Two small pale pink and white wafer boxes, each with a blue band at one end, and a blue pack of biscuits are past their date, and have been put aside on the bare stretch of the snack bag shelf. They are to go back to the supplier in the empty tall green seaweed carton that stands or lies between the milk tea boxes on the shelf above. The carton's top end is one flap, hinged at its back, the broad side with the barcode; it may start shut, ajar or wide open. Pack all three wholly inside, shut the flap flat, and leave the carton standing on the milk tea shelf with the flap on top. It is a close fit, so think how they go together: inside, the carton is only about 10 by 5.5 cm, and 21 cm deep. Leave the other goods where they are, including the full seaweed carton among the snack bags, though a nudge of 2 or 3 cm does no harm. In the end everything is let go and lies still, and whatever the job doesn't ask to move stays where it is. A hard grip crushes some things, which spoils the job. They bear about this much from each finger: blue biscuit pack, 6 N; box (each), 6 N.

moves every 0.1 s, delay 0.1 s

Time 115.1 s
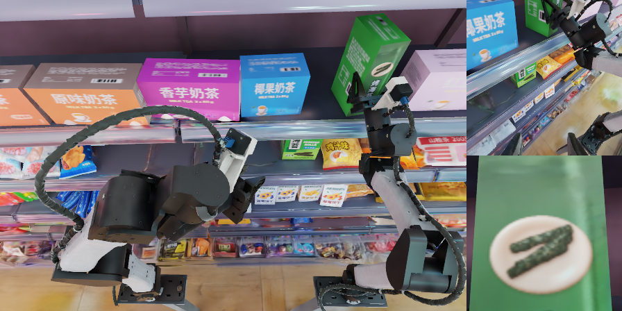C555 R583608392486445582599500517070 L509608315564543563573491432040

R500500500500500500523
R499501500499500500513
R499502501
R499502501
R499502501
R501502493
R502502485
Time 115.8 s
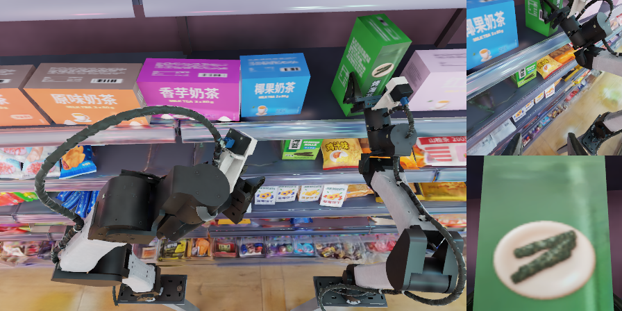C555 R583608391486445582599499516092 L509608315564543563573491432040

R504501472
R507500465
R507501459
R510503457
R509506460497498500500
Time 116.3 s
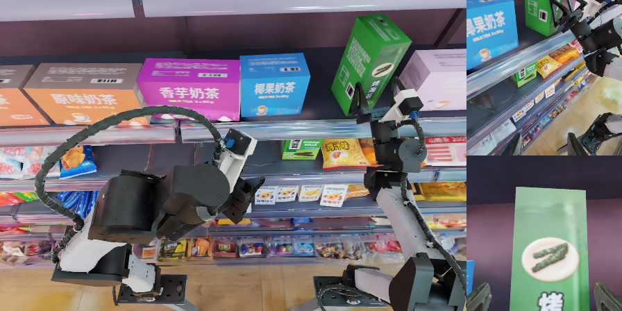C555 R584606376487443581599498515092 L509608315564543563573491432040

R508508464497497501500
R506510475496497501500
R504513485495497501500
R502513497494497502500
R502513503494497502500
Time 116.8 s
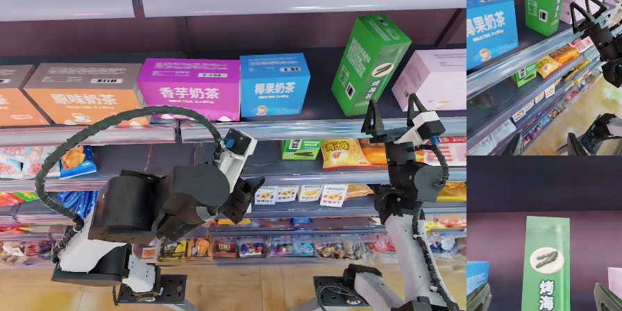C555 R586605363486442580599497515092 L509608315564543563573491432040

R502512506495497502500
R502511506496498501500
R502510505496498501500
R502509505496499501500
R502508504497499501500
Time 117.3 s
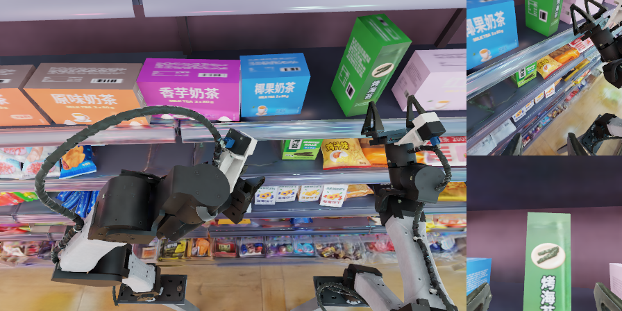C555 R587607364485444581599499517092 L509608315564543563573491432040

R501506503
R501503502
hold
hold
hold
